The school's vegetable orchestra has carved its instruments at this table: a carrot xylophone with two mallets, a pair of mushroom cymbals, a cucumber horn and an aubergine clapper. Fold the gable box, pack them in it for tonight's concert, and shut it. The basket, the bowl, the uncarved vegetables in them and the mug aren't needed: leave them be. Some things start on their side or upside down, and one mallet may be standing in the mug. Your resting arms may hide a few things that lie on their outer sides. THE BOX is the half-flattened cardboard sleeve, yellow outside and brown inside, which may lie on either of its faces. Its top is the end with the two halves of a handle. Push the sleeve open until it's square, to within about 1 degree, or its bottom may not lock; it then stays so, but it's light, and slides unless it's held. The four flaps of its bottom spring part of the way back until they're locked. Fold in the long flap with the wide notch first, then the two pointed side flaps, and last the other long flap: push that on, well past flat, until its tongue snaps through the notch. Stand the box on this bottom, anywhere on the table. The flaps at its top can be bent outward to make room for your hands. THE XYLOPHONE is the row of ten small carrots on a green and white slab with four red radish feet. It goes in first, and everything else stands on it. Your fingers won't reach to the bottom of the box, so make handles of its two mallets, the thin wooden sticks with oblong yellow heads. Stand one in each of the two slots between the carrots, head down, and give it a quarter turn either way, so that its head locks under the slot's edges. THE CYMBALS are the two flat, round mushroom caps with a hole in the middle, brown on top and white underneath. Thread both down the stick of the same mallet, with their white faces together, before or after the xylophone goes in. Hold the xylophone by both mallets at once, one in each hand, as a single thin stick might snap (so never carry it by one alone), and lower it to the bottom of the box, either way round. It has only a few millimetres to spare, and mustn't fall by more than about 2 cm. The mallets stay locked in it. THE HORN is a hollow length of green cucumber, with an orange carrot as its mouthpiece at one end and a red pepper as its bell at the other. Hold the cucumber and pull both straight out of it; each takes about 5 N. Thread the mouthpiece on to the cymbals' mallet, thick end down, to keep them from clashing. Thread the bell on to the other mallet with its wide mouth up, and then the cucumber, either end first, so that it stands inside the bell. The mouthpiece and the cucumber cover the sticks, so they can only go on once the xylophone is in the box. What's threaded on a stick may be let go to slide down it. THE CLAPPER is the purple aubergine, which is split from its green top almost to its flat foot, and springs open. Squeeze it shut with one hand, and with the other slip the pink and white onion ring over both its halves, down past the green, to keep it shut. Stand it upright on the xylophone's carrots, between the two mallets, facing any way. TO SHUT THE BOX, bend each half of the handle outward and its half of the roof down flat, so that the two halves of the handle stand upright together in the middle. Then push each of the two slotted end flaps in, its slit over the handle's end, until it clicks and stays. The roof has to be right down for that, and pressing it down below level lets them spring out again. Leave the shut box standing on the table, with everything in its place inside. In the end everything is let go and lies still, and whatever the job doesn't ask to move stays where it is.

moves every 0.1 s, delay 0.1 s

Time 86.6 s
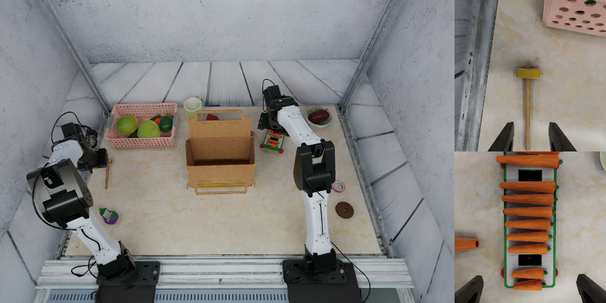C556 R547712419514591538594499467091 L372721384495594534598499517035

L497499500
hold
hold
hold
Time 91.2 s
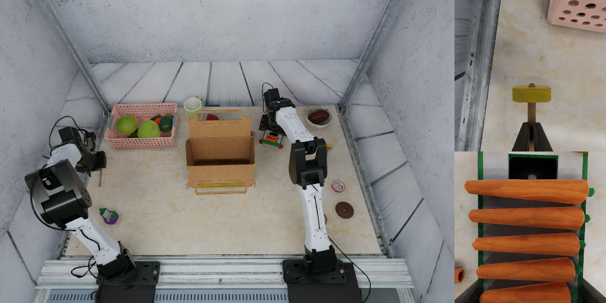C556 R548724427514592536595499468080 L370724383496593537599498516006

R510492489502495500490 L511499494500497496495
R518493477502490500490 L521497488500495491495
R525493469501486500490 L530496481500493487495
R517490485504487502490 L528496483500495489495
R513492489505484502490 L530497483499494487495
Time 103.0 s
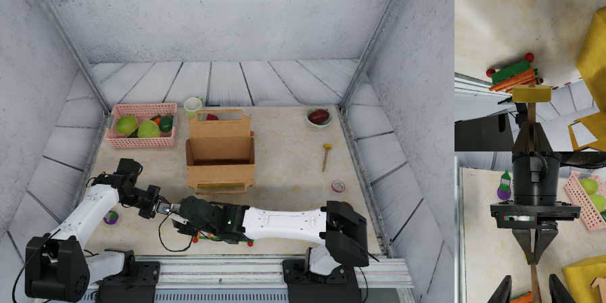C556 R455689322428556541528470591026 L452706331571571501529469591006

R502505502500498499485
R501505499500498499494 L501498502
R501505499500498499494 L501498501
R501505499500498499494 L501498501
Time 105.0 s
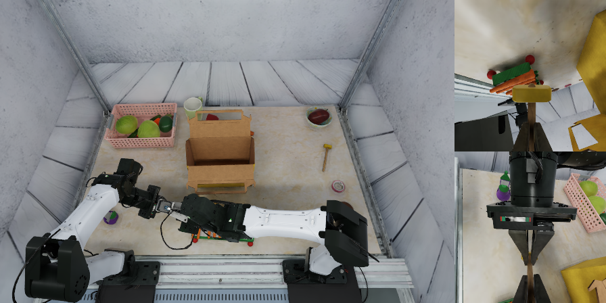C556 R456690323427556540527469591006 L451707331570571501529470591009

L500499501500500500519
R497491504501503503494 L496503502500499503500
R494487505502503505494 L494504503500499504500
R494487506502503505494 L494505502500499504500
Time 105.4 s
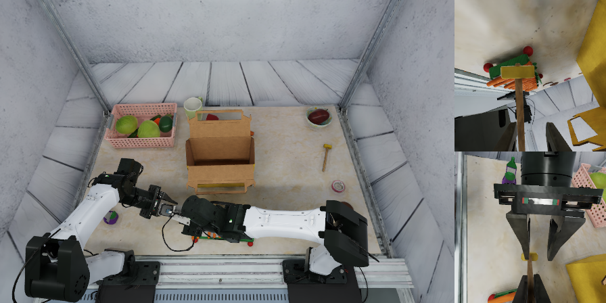C556 R458694321430561537523470593006 L453705331574568500528469591030

R494487506502503505494 L484495501500499504500
R494488505502503505494 L474484500500499504500
R495489504501502504494 L466475500500499503500
R511491502499500498494 L476483495
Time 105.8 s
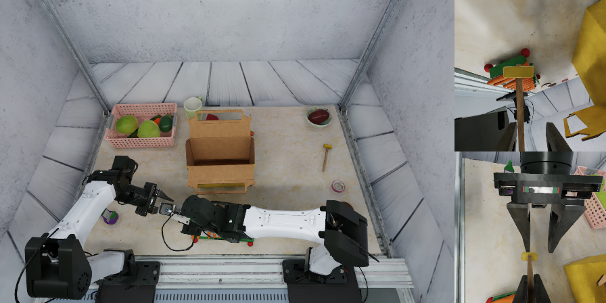C556 R457693322429559538524470592006 L450703332573569502528468591030

R528495499497498491494 L488494488497503502500
R534499496496497488494 L497502486496504502500
R543499495494495485494 L498503491497502501500
R547501492492494483494 L498503494498501501500
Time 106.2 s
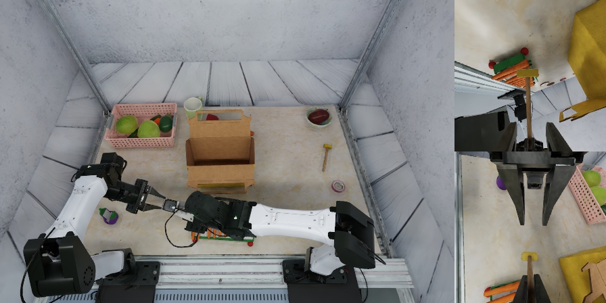C556 R462689323432562539525470592006 L444698333572569503528467590030

R546506490492493482494 L498503496
R550508488490492482494 L499503497
R552510487488492481494 L499503498
R550509487488492482494 L499502498
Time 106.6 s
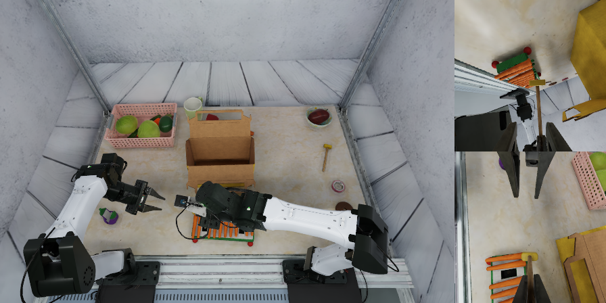C556 R474688324439572533519473594006 L444698332571570502529468590030

R551507485487492483494 L500502499
R554507482485491484494 L500502499
R553508482485491485494
R550507481484491487494
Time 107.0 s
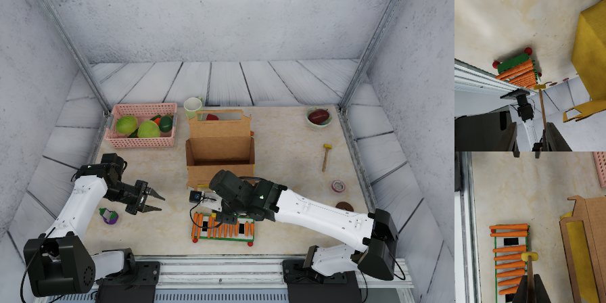C556 R485688324447581525514479597006 L444698331571570501529468590030

R544507480484491489494
R539507480485492491494
R533506480487492493494
R527504480488493494494
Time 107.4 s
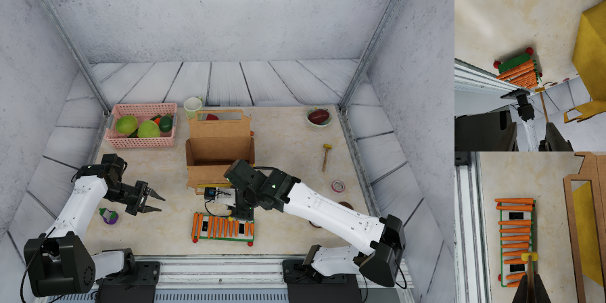C556 R498688323455588513510490599006 L444698331571570501529469590030

R521506481490494496494
R516509483492494497494
R513511484493495497494
R513514484493496497494
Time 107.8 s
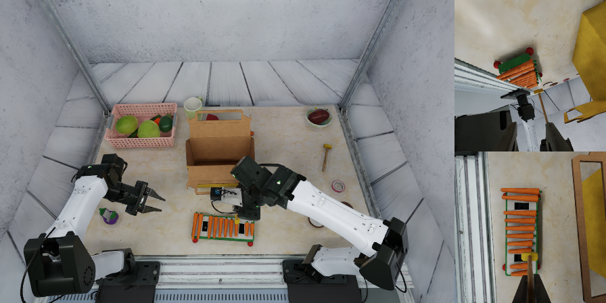C556 R502688322456590508507494600006 L444698331571570501529469590030

R513517485493496496494
R513518486493497497494
R511514487494497498494
R509510487494497498494
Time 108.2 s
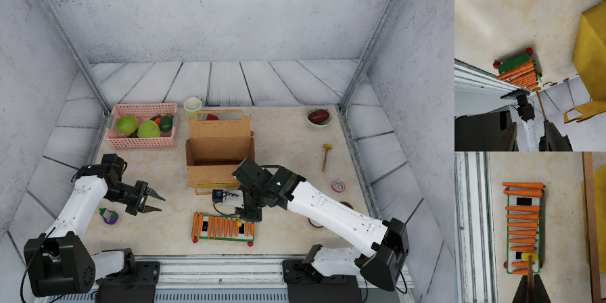C556 R503691322458590507506496600006 L444698331571570501529469590030

R507507488495497499494
R507506488495497499494
R507506488495497499494
R507507488495497498494
R507506489495497498494
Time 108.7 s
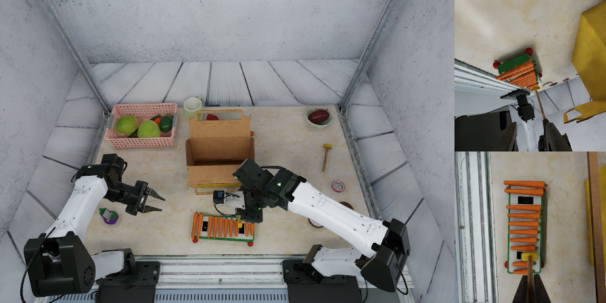C556 R504692321457590505505497600006 L444698331571570501529469590030

R506505491496498498494
R505504494497499498494
R503502497
hold
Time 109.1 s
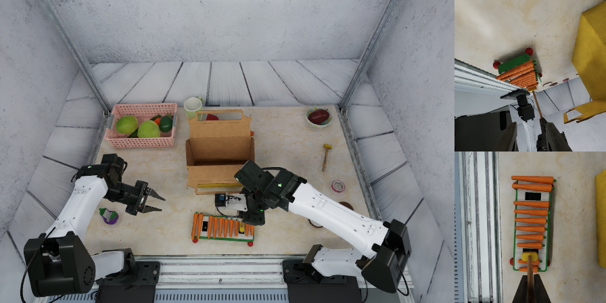C556 R505693319459591501503500600006 L444698331571570501529469590030

hold
hold
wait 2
R495503500505502496494
R491505499509504492494
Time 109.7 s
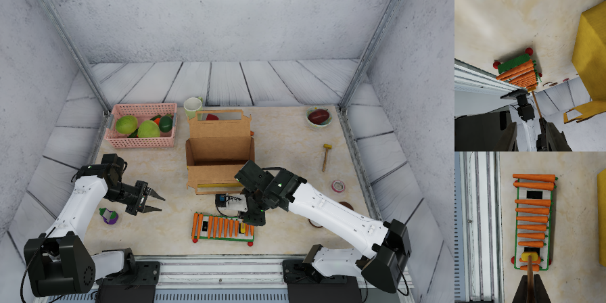C556 R506693318459591501503501600006 L444698331571570501529469590030

R491509500509504493494
R493512505507505495494
R497514510506506498494
R498517508504505498494
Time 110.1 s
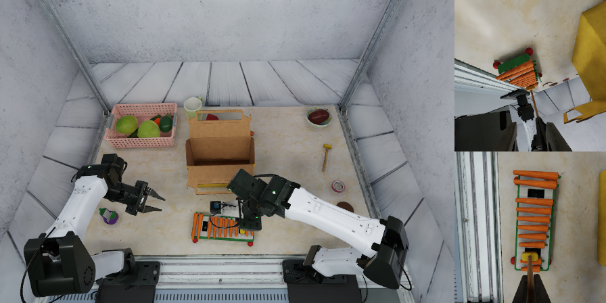C556 R504696316464593506503495600006 L444698331571570501529469590030

R496513505503503499494
R494508502502502499494
R498505504500502501494
R502505506498502504494
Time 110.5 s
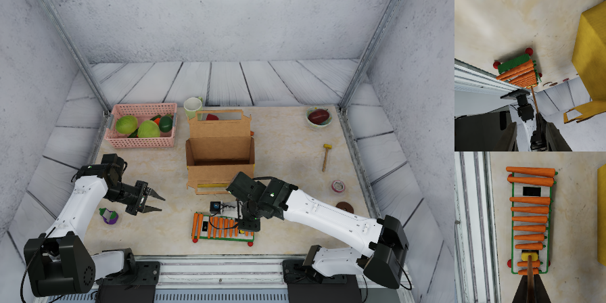C556 R504698317465593508505493600006 L444698331571570501529469590030

R505504507496501507494
R507502506495500509494
R504499503497499507494
R502503500499498504494
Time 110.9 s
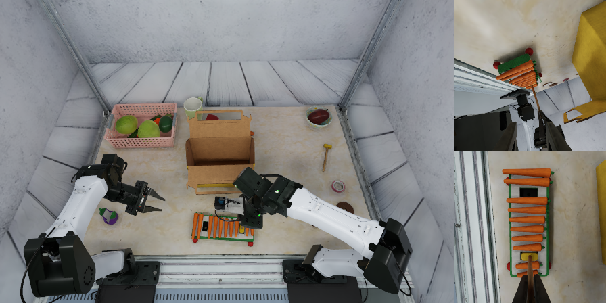C556 R505699319459591505508499600006 L444698331571570501529469590030

R500507499
R499506500
R499506501
R499507501
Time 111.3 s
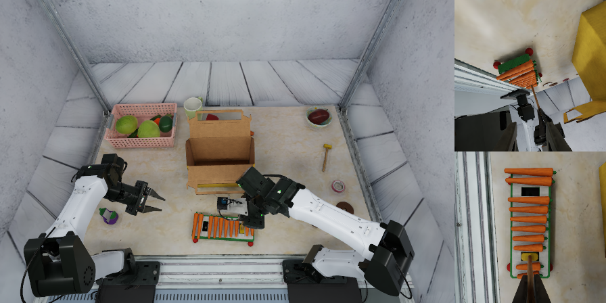C556 R506701319457590503507500600006 L444698331571570501529469590030

R499507501
R499504501
R500503501
R499503501
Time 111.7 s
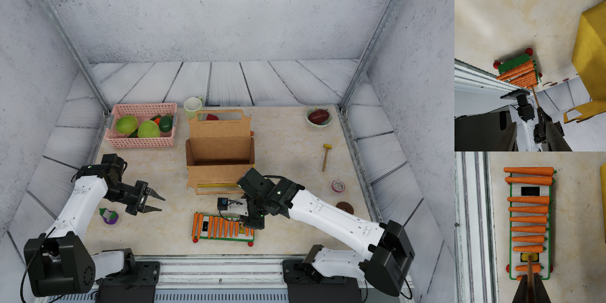C556 R506702319457590503507500600006 L444698331571570501529469590030

R499503501
R499503501
R499502501
R499503501
R499503501
R499502501
R499502501
R499502501
R499502501
R499502501
R499502501500500499520
R499502501500500499520
